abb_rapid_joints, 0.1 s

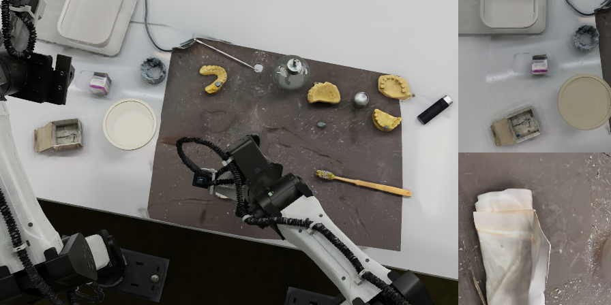R joints 49 82 47 -37 3 -45, 203 -6 60, 25 19 -95, 97 2 26, 9. L joints 34 81 102 -87 16 31, 261 339 310, 47 -1 -88, -2 -100 0, 94. Camera 4 -10 1101, 23 5 -97, 22 -98 0
T_ROB_R: MoveAbsJ [48.6,82.5,47.1,-36.7,3.2,-44.9], vmax, fine, tool0;
T_ROB_R: g_MoveTo 8.6;
T_ROB_L: MoveAbsJ [33.7,81.2,102.4,-87.1,15.5,31.2], vmax, fine, tool0;
T_ROB_L: g_MoveTo 94.0;

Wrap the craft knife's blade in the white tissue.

T_ROB_R: MoveAbsJ [46.6,86.4,51.0,-39.8,0.8,-44.9], vmax, fine, tool0;
T_ROB_R: g_MoveTo 3.5;
